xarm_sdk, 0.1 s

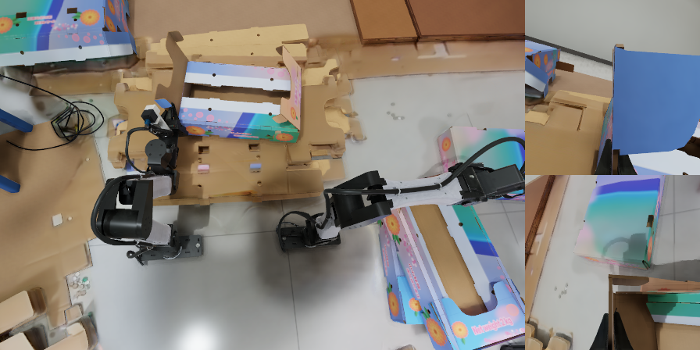R 94 -661 255, 40 -63 -66, -90 -12 -43, 3. L 399 186 227, 99 -10 14, -14 -94 30, 3. Camera -151 -29 1017, 36 -6 -93, -8 -100 3
right.set_servo_cartesian([93.6, -660.7, 254.6, -147.2, -38.1, -103.8])
right.set_gripper_position(27)
left.set_servo_cartesian([398.6, 186.1, 227.5, 65.7, -70.8, 107.3])
left.set_gripper_position(28)

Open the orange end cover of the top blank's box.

right.set_servo_cartesian([102.4, -661.6, 263.5, -159.6, -43.2, -97.7])
right.set_gripper_position(0)
left.set_servo_cartesian([398.6, 186.1, 227.5, 65.5, -70.8, 107.5])
left.set_gripper_position(0)
